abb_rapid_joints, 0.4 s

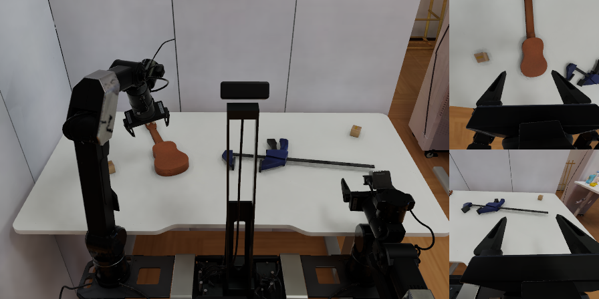R joints 0 1 -1 1 2 -4, 123 -323 126, 100 2 -3, 2 -100 7, 97. L joints -16 96 -86 54 7 -36, 323 253 155, 41 -1 -91, 31 -94 15, 97. Camera -661 37 822, 80 0 -60, 0 -100 0
T_ROB_R: MoveAbsJ [-0.3,0.7,-1.3,0.7,2.2,-3.6], vmax, fine, tool0;
T_ROB_R: g_MoveTo 96.8;
T_ROB_L: MoveAbsJ [-16.5,95.9,-86.1,53.5,7.0,-35.6], vmax, fine, tool0;
T_ROB_L: g_MoveTo 96.8;

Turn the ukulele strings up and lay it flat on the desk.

T_ROB_L: MoveAbsJ [-18.9,109.8,-96.1,59.2,7.9,-39.7], vmax, fine, tool0;
